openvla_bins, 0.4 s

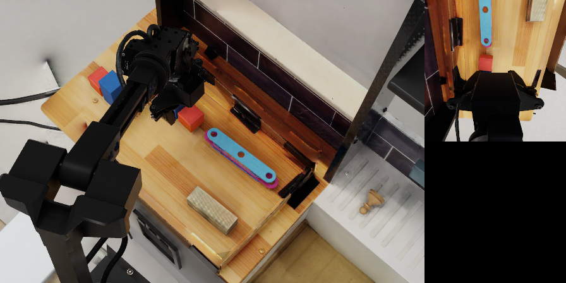R -48 -54 854, 1 40 92, -63 71 -31, 43. Camera 857, 0 -39 -92

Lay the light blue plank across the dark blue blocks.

183 166 136 127 125 122 194
